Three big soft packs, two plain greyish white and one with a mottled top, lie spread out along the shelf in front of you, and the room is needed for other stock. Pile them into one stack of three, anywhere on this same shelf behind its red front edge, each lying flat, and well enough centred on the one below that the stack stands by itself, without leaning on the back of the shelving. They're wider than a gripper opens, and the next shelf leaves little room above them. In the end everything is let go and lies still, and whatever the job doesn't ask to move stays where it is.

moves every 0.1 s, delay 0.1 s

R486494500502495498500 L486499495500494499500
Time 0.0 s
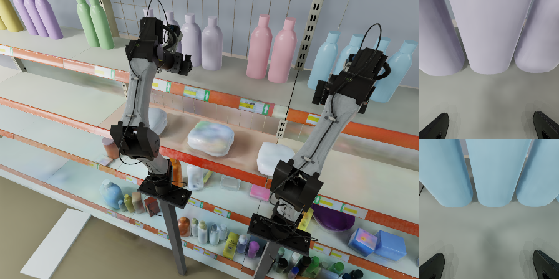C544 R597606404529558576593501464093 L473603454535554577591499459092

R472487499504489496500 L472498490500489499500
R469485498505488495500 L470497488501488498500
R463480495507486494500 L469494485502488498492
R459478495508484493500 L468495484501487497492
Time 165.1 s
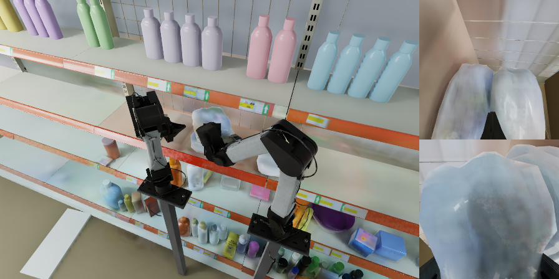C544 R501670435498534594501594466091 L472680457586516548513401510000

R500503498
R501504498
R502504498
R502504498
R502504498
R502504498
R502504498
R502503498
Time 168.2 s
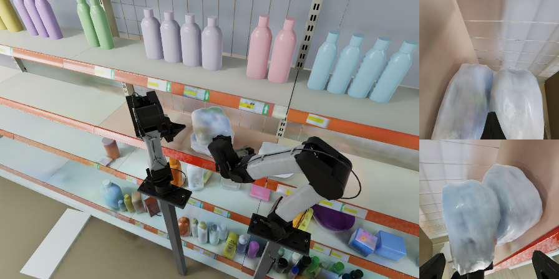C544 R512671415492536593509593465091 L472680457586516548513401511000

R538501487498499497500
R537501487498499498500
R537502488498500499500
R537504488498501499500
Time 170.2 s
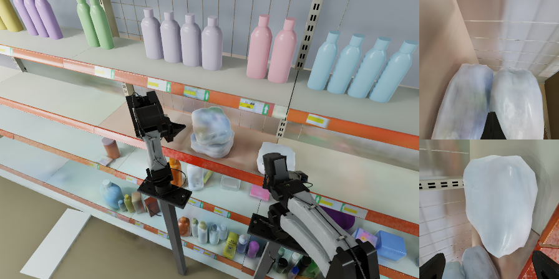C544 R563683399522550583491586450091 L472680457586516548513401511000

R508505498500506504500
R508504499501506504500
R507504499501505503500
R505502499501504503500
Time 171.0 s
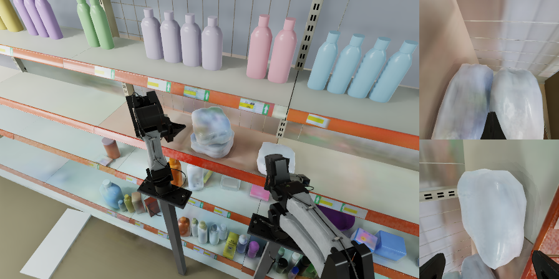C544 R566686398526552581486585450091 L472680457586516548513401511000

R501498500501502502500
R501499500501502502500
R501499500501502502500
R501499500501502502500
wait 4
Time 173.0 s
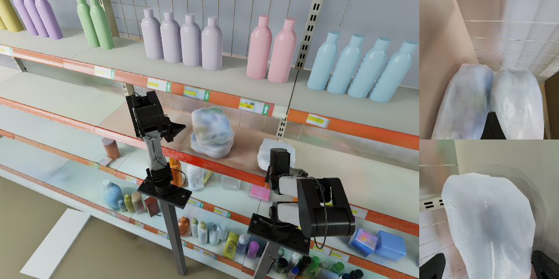C544 R571693412526553581482585450091 L472680457586516548513401511000

R504503529501496498500
R504504530501496498500
R504505529501496498500
R504505529501496498500
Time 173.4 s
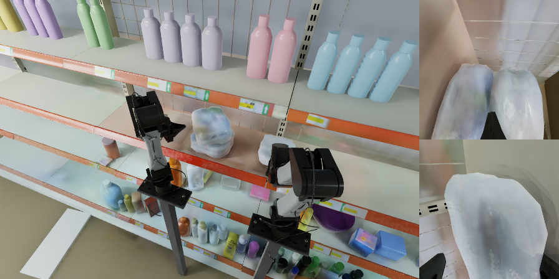C544 R574693422526549583483587454090 L472680457586516548513401511000

R504505528500496498500
R504506526499496498500
R504506523499496498500
R502506516498496498500
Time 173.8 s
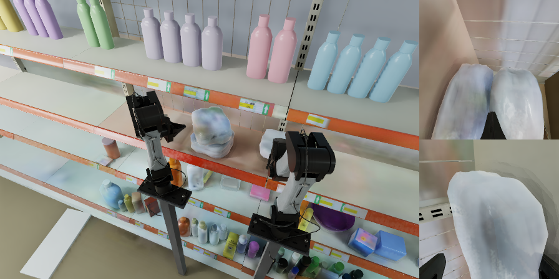C544 R576693431526545585484589458090 L472680457586516548513401511000

R502506515497496498500
R500500500500500500500
R500500500
R498501493
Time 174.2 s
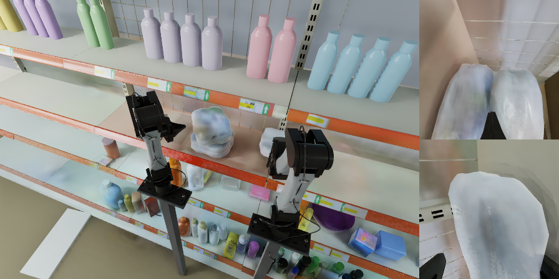C544 R576693433526544586485590458090 L472680457586516548513401511000

R498501493
R499501494
R500501496
R500501496
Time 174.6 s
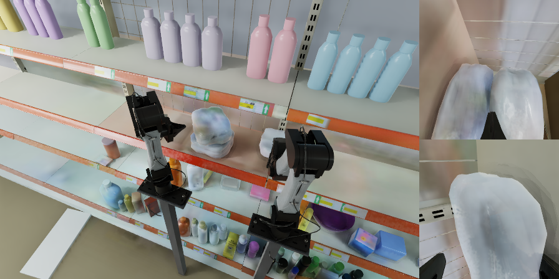C544 R576693432526544586485590459090 L472680457586516548513401511000

R499501496
R499502499
R500504502498499499500
R499505504
R498505507498498499500
R498505510497498499500
R498505512497497499500
R497504513497497499500
R497504514497497499500
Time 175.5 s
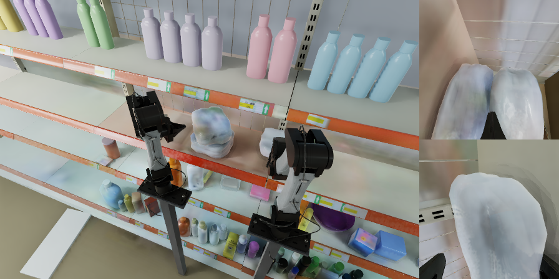C544 R576693433527544586485590459090 L472680457586516548513401511000

R497504513498497499500
R497504512498497499500
R497504510498497500500
R497504510498497500500
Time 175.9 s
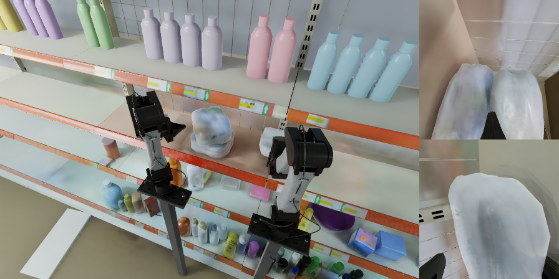C544 R576693434527544586486590459091 L472680457586516548513401511000

R496504510498497500500
R496504510498497500500
R496504510498497500500
R497504509498497500500
R497504509498497500500
R496504509498497500500
R496504510498497500500
R496504509498497500500
R497504509498497500500
R497504506498498500460
R497504504498498500460
R499497503501499499467
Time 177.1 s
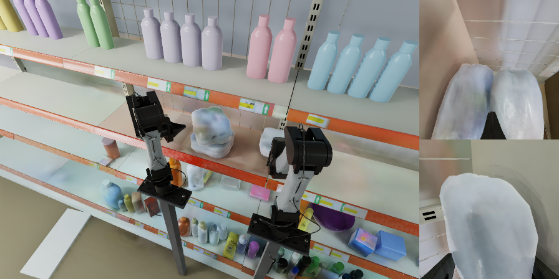C544 R576696433526547584486588455068 L472680457586516548513401511000

R501494501502499499473
R500494500502499499474
R499494500502499499474
R499494499
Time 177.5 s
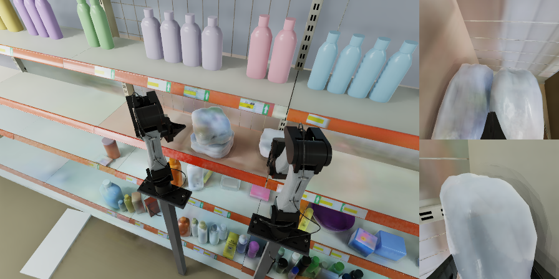C544 R576696433526548584486588455063 L472680457586516548513401511000

R499494499
R499494499
R499494500
R499494500
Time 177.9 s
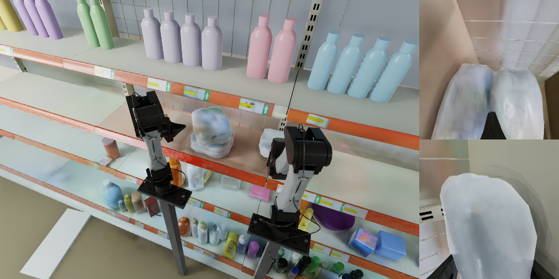C544 R576696432526547584486588455063 L472680457586516548513401511000

R499495501
R500494501
R500494501
R499494501
R499494501
R499494501
R500494501
R500494501
R500494501
R499494501
R498486497503499499490 L499496499
R498477494505499498490 L498493499499500502500
R498468492506498498490 L496489500501500504500
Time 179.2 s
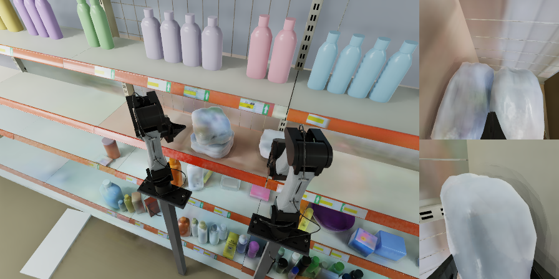C544 R576696431526548584486588454063 L473680456586517548511402515000

R498461494508498498490 L493484505506500507500
R493455492509497497490 L490481508508499508500
R489453489509495497490 L490482508508499508500
R484452486508495497490 L491484507507499508500
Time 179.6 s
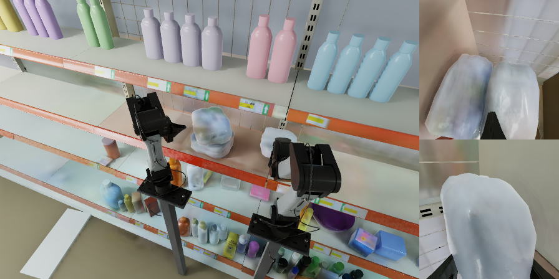C544 R575688426525546585486589456063 L472677454586520546512403520000

R483451486508494497490 L491485507506500507500
R485456489508495498490 L491487507506500507500
R487453490509496498490 L491487508507500507500
R485449489508496498490 L492486507507499507500
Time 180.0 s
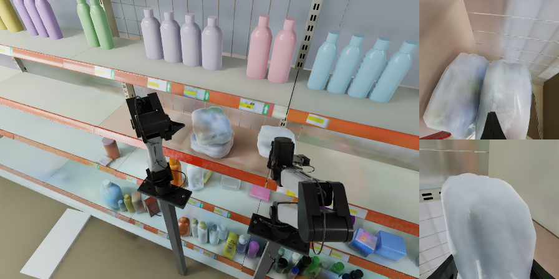C544 R569680418520545587489589456063 L471675454586523546515403521000

R487446493510497498490 L492486507506499506500
R486436495513498499490 L492485506505499506500
R485435492512498500490 L492486506505499506500
R487442492511499500490 L492487506505500506500
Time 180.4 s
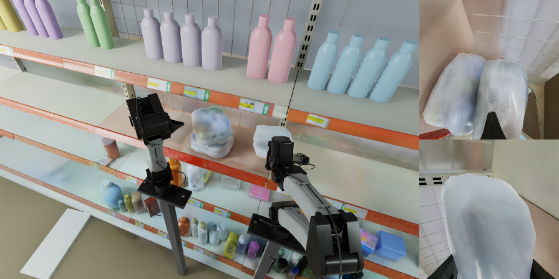C544 R563672412516546588494589455063 L471672453585526546518404521000

R485440494512499501490 L492486506505500506500
R481442493511498501490 L491485507505500506500
R485449496510499502490 L492487507505499505500
R482450499510500502490 L492486506506499506500
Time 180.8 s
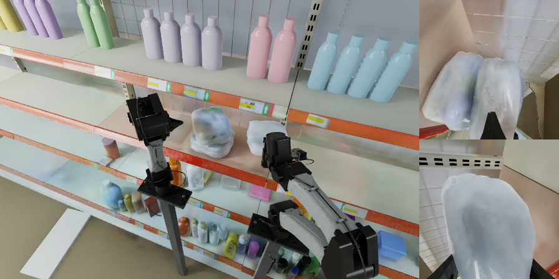C544 R556662408510543590498590457062 L470670453584528546520404522000

R478452501509500502490 L492485505504499506500
R481457502508500503490 L492486505504500505500
R481460505507501503490 L492486506505500506500
R476462507506500502490 L492486505505500506500
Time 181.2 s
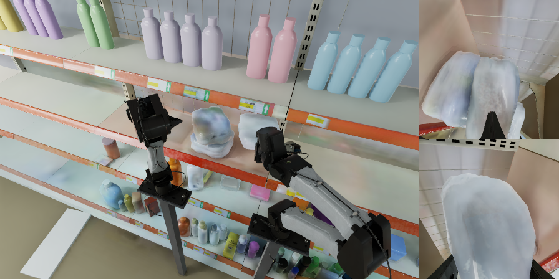C544 R547654408504539592500592461062 L469668453584531546522405522000

R477463507507499503490 L492487506504499505500
R475464508507499503490 L492486506505499506500
R472464510507499504490 L492485504504499506500
R476463510507500504490 L493486504504500505500
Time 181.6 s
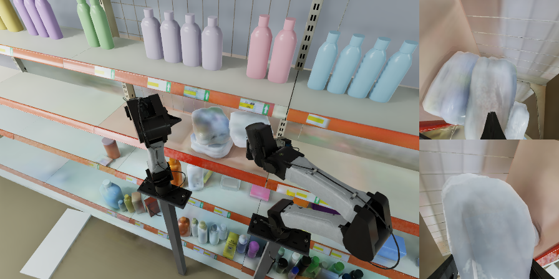C544 R538651410500540592505591460062 L468665452583533546525406523000

R475467513507500505490 L493489506505500505500
R472469517507501505490 L494492506505500504500
R478472514506501504490 L495493506504500503500
R476475515505500504490 L495493506504500503500
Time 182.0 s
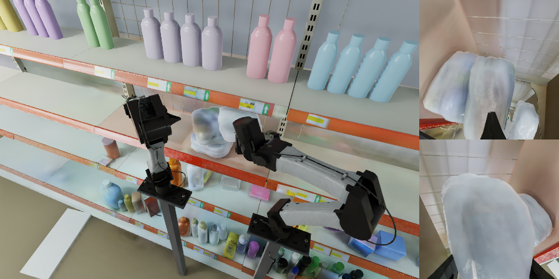C544 R528648414497539592506592461062 L468664452582534546527406522000

R472475519506500504490 L495493506503499502500
R476475516506500504490 L495493506503499502500
R474478517505500504490 L495493505503499502500
R471477519505500504490 L495493505503499502500
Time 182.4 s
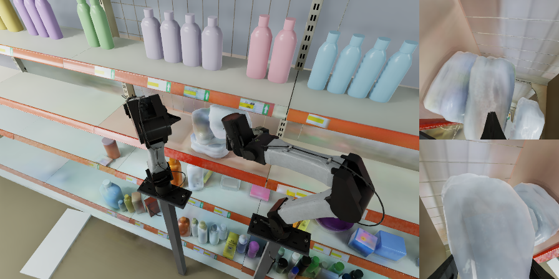C544 R520648418495539592507592461062 L468664452582534546527406522000

R475476517505500504490 L495493506503499502500
R476478517505500504490 L495493505503500502500
R477478519505501505490 L495493505503499502500
R479477517505501505490 L495493506504499502500
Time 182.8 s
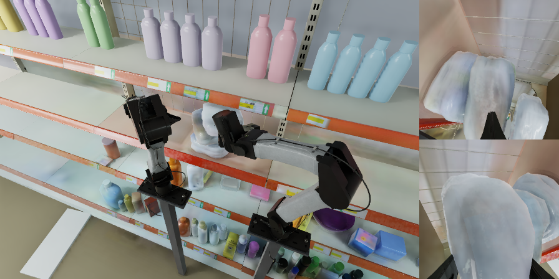C544 R513649423494539592507592461062 L468664452582534546527406523000

R483479517504501504490 L495493506504499502500
R486479517505501504490 L495493506503499502500
R487478518505501505490 L495493505503499502500
R490479514505501504490 L495493505503499502500
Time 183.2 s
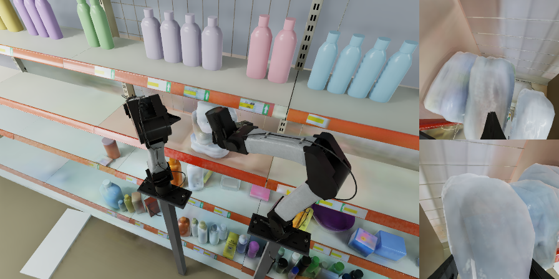C544 R508649427493539592507592461062 L468664452582534546527406522000

R492479514504501504490 L495493505503499502500
R494478515504501504490 L495493505503499502500
R494478516505501504490 L495493505503499502500
R494479515505501504490 L496494505503500502500
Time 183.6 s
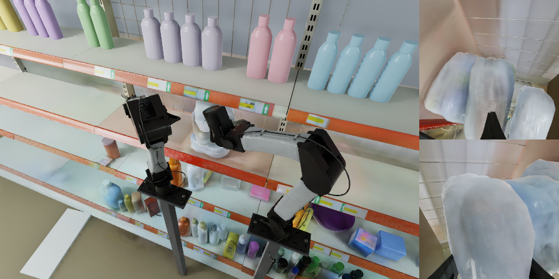C544 R506650430493540592507592461062 L467664452582534546527406522000

R493480515504501504490 L498496503
R494479514504501503490 L499498502
R495478512505501503490
R496478509505501503490
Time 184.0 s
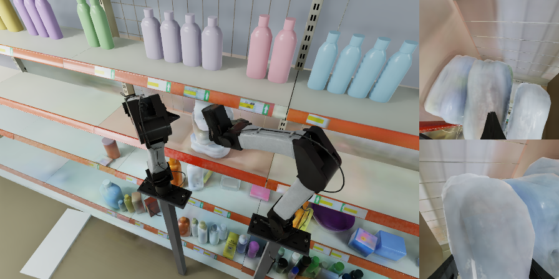C544 R505650432494540591506592460062 L467663453581535547528406520000

R497478508505501503490
R497478508505501503490
R497478508505501503490
R497478508505501503490
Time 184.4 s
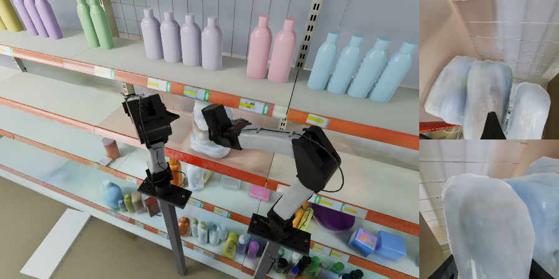C544 R505650432494540592506592461062 L467662454581535547529406519000

R497478508505501503490
R497478508504501503490
R499482506504501502490
R500489504
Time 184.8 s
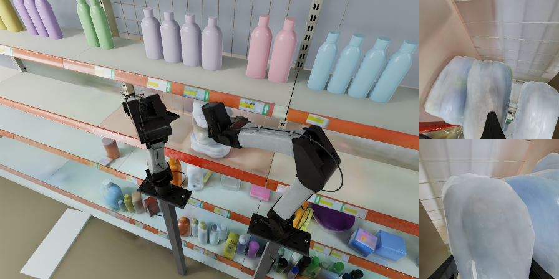C544 R504647434493537593504593463062 L467662454581535547529406519000

R501495502
R501495502
R501495502
R501495502
R501495502
R501495502
R501495502
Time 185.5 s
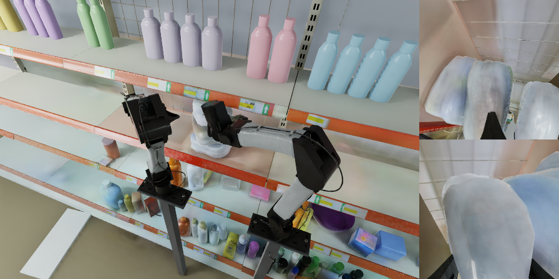C544 R504646434493537593503593463062 L467662454581535547529406519000

R501495502
R501496502
R501498501
hold
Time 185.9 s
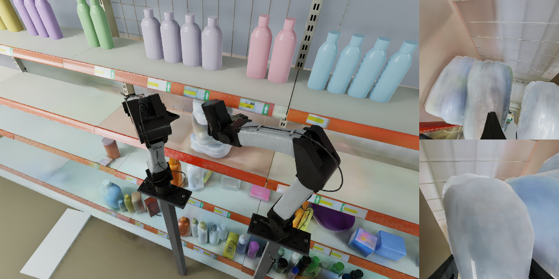C544 R504645434493536593503593464062 L467662454581535547529406519000

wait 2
R498504502498502500490
R497508504497504500490
R496512504495505500490
R497514502495505501490
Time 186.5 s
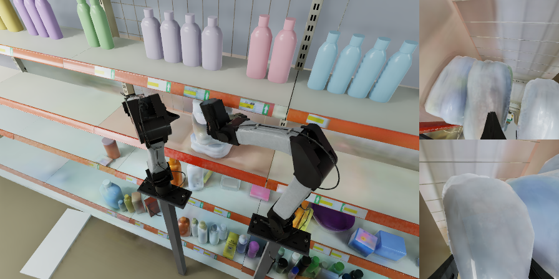C544 R504646436496537593504593463062 L467662454581535547529406519000

R498509500497504503490
R498507499498503503490
R499507498498503502490
R499507498498502502490
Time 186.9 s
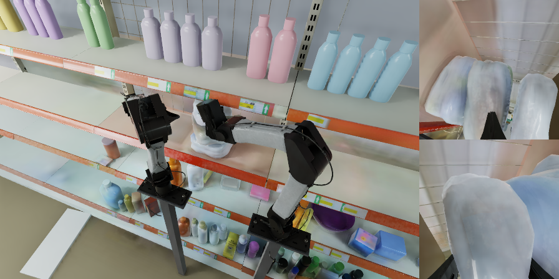C544 R503649437499540592503592460061 L467662454581535547529406519000

R499508497498502502490
R499509497
R499509497
R499509497
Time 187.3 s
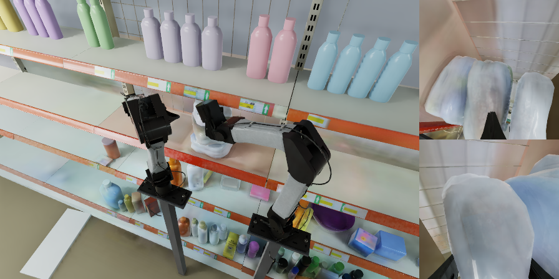C544 R503650437500541591501591459061 L467662454581535547529406519000

R499509497498501500504
R499508497
R500508497498501501507
R500506496
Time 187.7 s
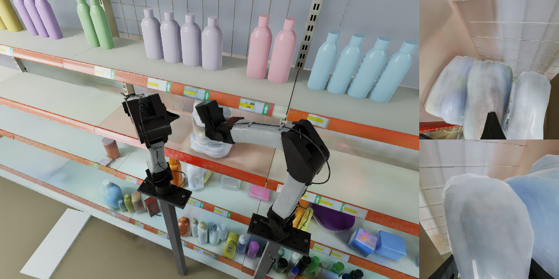C544 R503651437500541591502591459062 L467662454581535547529406519000

R499506496499500501509
R499506496
R500507496499500500514
R500508496
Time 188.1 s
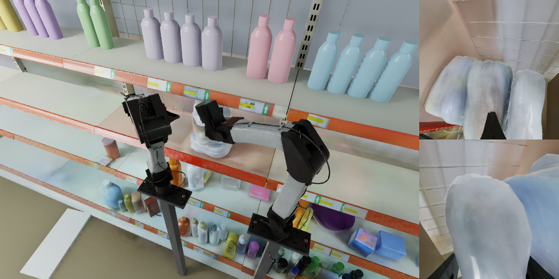C544 R503650437500541591501591459065 L467662454581535547529406519000

R500509495498500500496
R499510494497499499489
R500510494497499499494
R499510495
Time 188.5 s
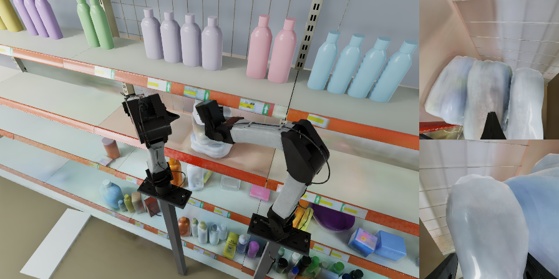C544 R503650438501540592500592460065 L467662454581535547529406519000

R500510495
R499510494
R499510494497499500500
R499510494497499500500
R499510494
R499510494497499500500
R499510494
R500510495
R500509495
R499509496
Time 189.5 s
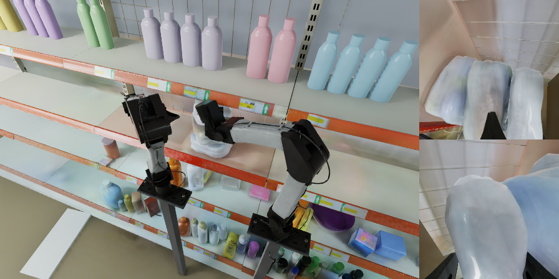C544 R503650437501540591499591460065 L467662454581535547529406519000

R499508496
R499508496
R499508496
R499508496
R499508496
R499508496
R499507497
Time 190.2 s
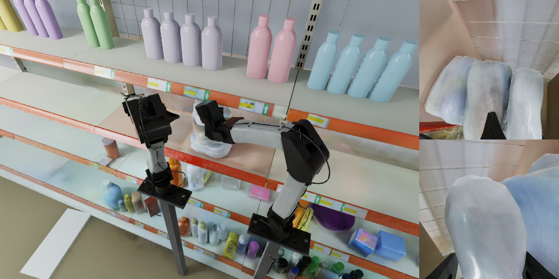C544 R503651437501541591499591459065 L467662454581535547529406519000

R500504498
R500504498
R500503498
R500503498
R500503498
R500503498
R500503499
R500502499
